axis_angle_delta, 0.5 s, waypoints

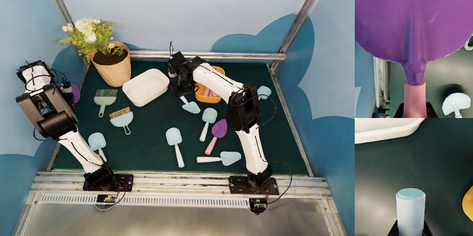R 408 14 113, 27 18 -95, 53 -85 -1, 22. L 284 517 113, -1 0 -100, 14 -99 0, 22. Camera -189 27 820, 54 -1 -84, 2 -100 2

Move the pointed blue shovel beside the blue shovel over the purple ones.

right position: -13.5 14.5 -0.6; rotation: 0.23 -0.23 0.94 9.6; gripper: 0.9
left position: 0.0 0.0 0.0; rotation: -0.58 0.41 -0.70 0.1; gripper: 0.9
